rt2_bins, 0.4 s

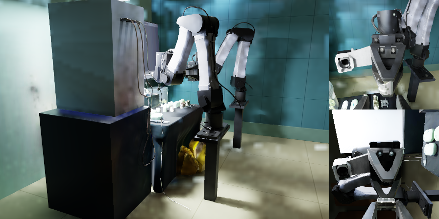R 229 -17 185, 17 98 -1, -2 -1 -100, 24. L 240 22 184, -14 -99 1, -99 14 1, 34. Camera -209 1203 270, 40 -89 -21, -91 -41 0

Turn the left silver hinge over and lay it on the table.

0 124 130 124 126 132 132 196 122 123 128 128 129 122 161
